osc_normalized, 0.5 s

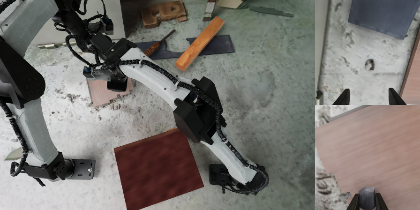R 323 160 47, -3 38 -92, 100 0 -3, 21. L 482 255 80, 7 -9 -99, -90 -43 -3, 49. Camera 94 -28 597, 27 2 -96, 3 -100 -1

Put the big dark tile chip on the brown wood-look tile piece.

[-0.005, -0.005, -0.080, -0.005, -0.001, 0.003, 0.64, 0.035, -0.007, -0.073, 0.001, 0.002, 0.002, -0.04]
